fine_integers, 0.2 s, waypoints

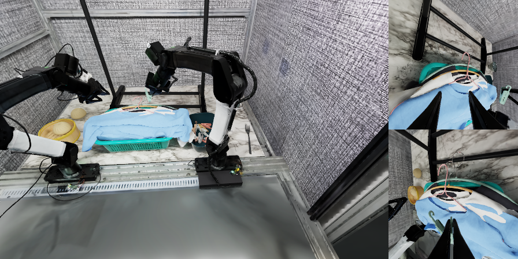R 258 -26 232, 31 49 -82, 4 -87 -50, 3. L 266 196 223, 57 -43 -70, 9 -82 57, 46. Camera -496 -160 669, 75 -6 -66, -8 -100 0
25819,-2572,23235,-25828,598,-4283,347,26575,19637,22296,24537,3492,7378,4569

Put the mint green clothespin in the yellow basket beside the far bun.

27500,2269,24067,-24673,637,-4661,0,26108,16715,23288,23213,3542,8698,4041
